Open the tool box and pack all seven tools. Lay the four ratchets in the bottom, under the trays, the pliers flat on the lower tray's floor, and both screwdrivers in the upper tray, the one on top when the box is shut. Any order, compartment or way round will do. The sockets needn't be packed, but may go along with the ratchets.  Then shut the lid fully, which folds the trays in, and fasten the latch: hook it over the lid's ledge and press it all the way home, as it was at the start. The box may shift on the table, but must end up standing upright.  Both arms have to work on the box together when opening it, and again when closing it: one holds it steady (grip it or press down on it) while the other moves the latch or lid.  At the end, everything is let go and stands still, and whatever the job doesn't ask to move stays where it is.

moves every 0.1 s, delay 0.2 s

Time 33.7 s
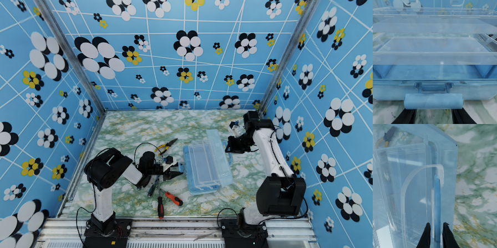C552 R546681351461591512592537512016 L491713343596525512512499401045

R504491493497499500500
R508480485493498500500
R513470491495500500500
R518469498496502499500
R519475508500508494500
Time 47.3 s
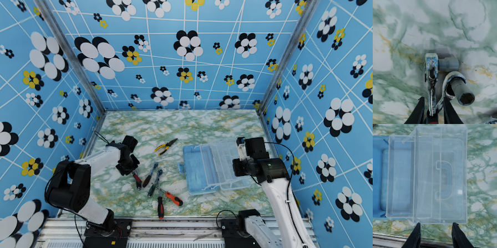C552 R554676330494589544599500513039 L421722343496600506572499569026

L499507493
L499507493
L499507493
L499505494499502500474
L500502497500501500474
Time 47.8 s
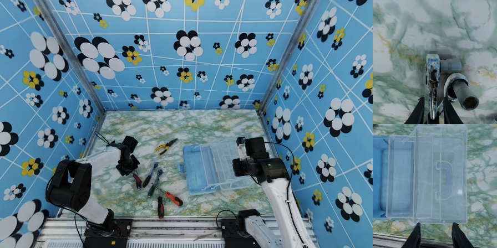C552 R554676330494589544599500513039 L421723343495600506573500569026

L500501499500501500490
L500501499500500500489
L500501499500500500489
hold
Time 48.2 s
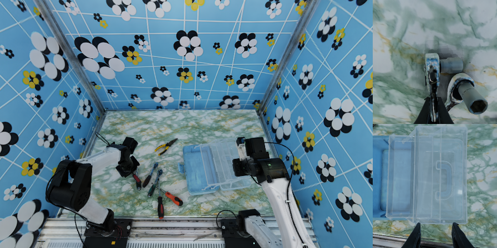C552 R554676330494589545599500513039 L421724342495600505573500568011

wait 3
L498485488495499501490
L496470477490498502490
L507453484493498500490
L520438502501499497490
L544441510506504495490
L563451504505510494490
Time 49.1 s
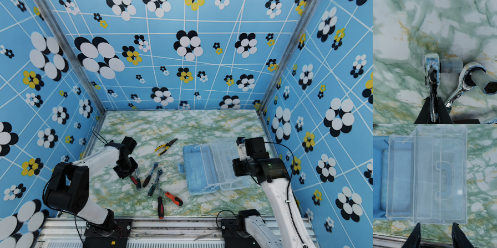C552 R554676330494589545599500513039 L420718338494600499573505568011

L574462495502513494490
L575466494500513494490
L574469496500512494490
L575469497500512494490
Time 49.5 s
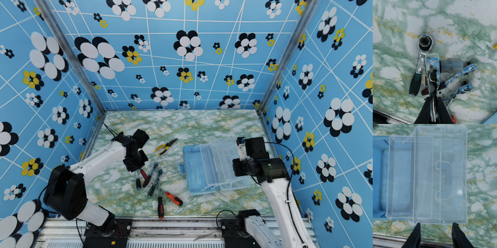C552 R554676330494589545599500513039 L439704341499600507583497556011

L576469497500512494490
L577468497501513494490
L582470500503514492490
L585472502504514490490
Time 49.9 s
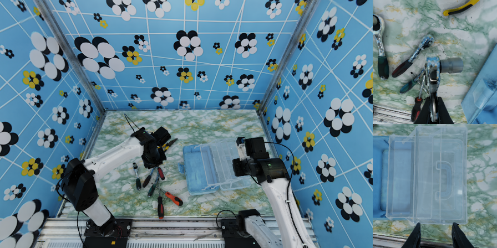C552 R554676330494589545599500513039 L464696341505600508592492539011

L584485500503514490490
L581497498502513491490
L564507494501511494490
L552509494500509495490
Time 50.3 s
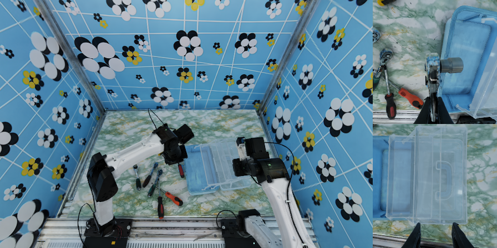C552 R554676330494589545599500513039 L490692342513599511596484523011

L533500496501505495490
L522491500501503494490
L515486501502501494490
L514485500502501494490
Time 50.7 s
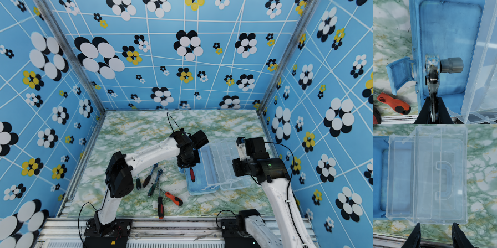C552 R554676330494589545599500513039 L502698340514599508598485514011

L513487500501501495490
L513487500501501495490
L511489499501501496490
L506496497
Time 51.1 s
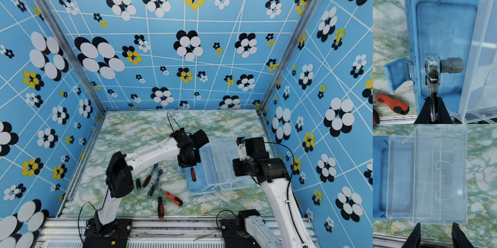C552 R554676330494589545599500513039 L503697341516598509598483514011

L502501497
L500502499
hold
hold
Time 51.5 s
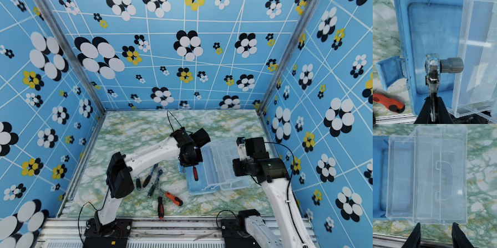C552 R554676330494589545599500513039 L506695341519598509597480513011

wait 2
L508510505502499497490
L516520510504500493490
L516535509504500494490
L511546505502500496490
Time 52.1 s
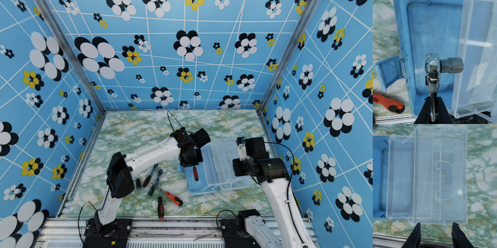C552 R554676330494589545599500513039 L506695341520598510597479512011

L514546504502500495490
L518545504502501493490
L524536505503501488490
L528527505503501484490
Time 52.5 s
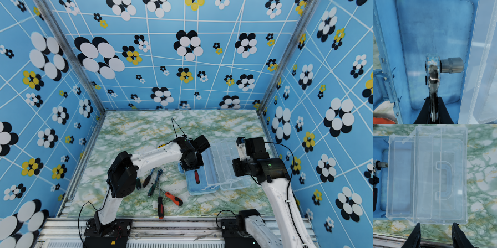C552 R554676330494589545599500513039 L509710342522597510597477512011

L522520502502500484490
L515516499501500485490
L510513498501499489490
L510506499501499492490
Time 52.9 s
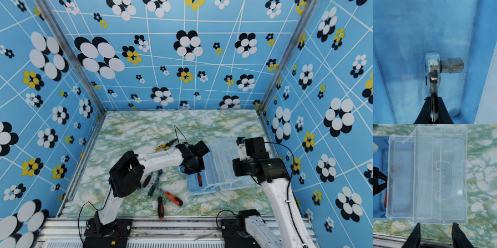C552 R554676330494589545599500513039 L513719342530595511594468511011

L514497503502499492490
L513498502502500494490
L509499501501500496490
L507500500501500497490
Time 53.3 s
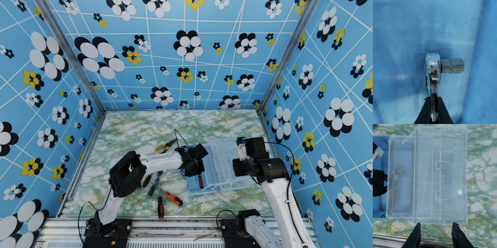C552 R554676330494589545599500513039 L514722342535593511592464511011

L506500500
L506499500
L506499500
L506499501501500497490
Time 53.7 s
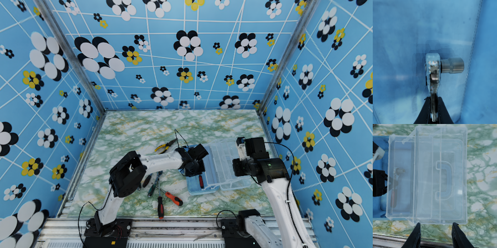C552 R554676330494589545599500513039 L515722342536593511592463511011

L505499500
L503500500
hold
L499502499
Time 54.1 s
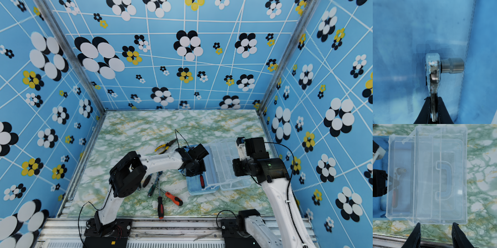C552 R554676330494589545599500513039 L516722342538592512591461511011

L498502499
L498503499
L498503499
L498502499
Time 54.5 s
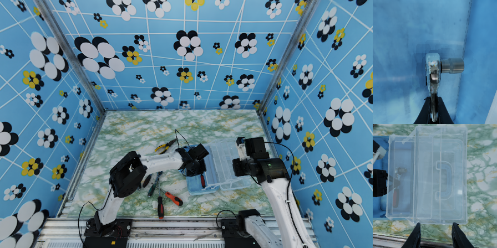C552 R554676330494589545599500513039 L517722342539591512591460511011

L498502499
L498502499
hold
hold
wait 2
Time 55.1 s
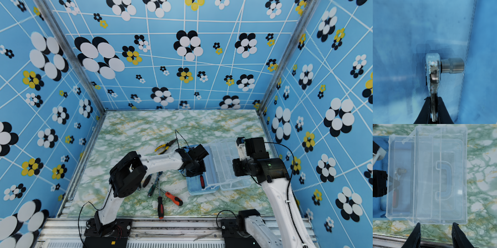C552 R554676330494589545599500513039 L516722342538592512591461511011

L497501498499500502514
L493503495497501503513
L483492492496501505511
L473481489496501507500
L467462490496500506500
L466442492498501504500
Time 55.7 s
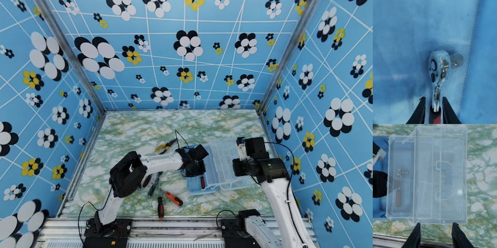C552 R554676330494589545599500513039 L515723340536593510592463512023

L466430496500501503500
L463428500502500503500
L455433504503499505500
L445439504504498507500
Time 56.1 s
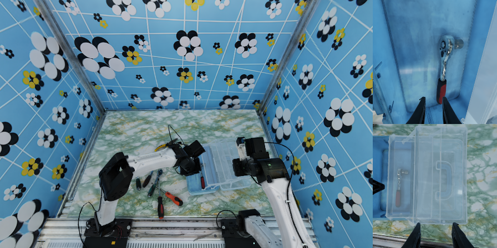C552 R554676330494589545599500513039 L508709337533594507593466512023

L433455505504497509500
L425467507505496511500
L416488504505496513500
L411505499503497517500
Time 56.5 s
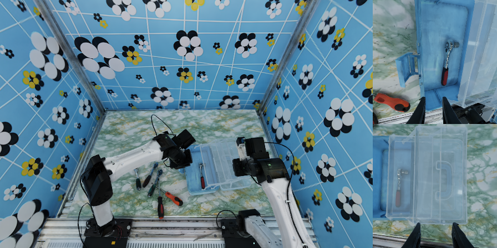C552 R554676330494589545599500513039 L495692339532594511593467514023

L410516497502497518500
L413516498502498517500
L414515499502498517505
L415514499503498517505
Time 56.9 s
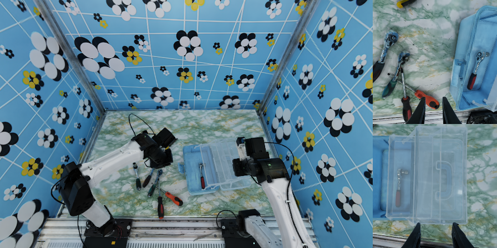C552 R554676330494589545599500513039 L470694339519597513596478520023

L418514498502497516500
L419515496501496515500
L433511496500495512500
L447509496500496510500
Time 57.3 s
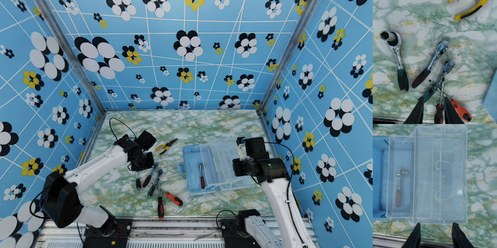C552 R554676330494589545599500513039 L445700338506599514596491527027

L468503497500499507500
L480500497501501506500
L488498498501501505500
L490497497501501504500
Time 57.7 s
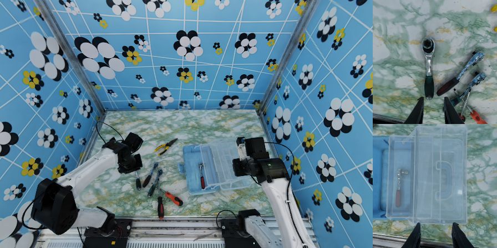C552 R554676330494589545599500513039 L432704338499599513595497532027

L490498497500501504500
L490498496500501504500
L490498496500500504500
L492499497499500503500
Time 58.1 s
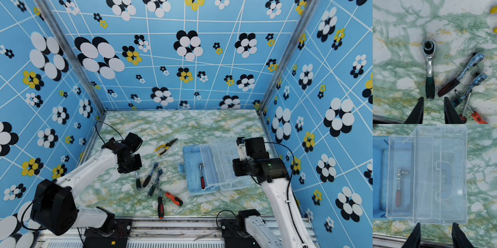C552 R554676330494589545599500513039 L431703338499599514595497531027

L495500498
L498501498
hold
hold
